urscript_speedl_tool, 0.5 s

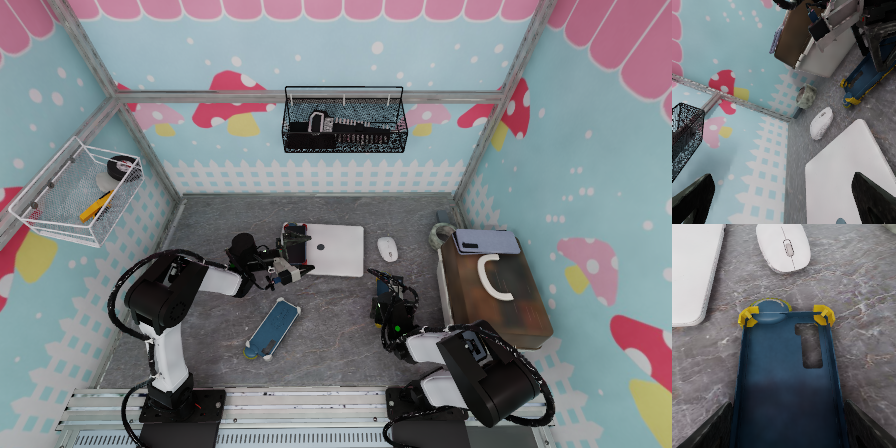R 173 871 392, 6 63 77, 100 2 -10, 79. L -74 732 477, 98 2 20, 6 91 -41, 100. Camera 896, 0 78 63, 100 -1 0

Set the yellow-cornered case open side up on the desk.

speedl(in_tool([0.000, 0.000, 0.000, 0.01, 0.00, 0.00]), a=5) # right
rq_move(69) # right
speedl(in_tool([0.001, 0.000, -0.001, 0.00, 0.00, 0.44]), a=5) # left
rq_move(0) # left
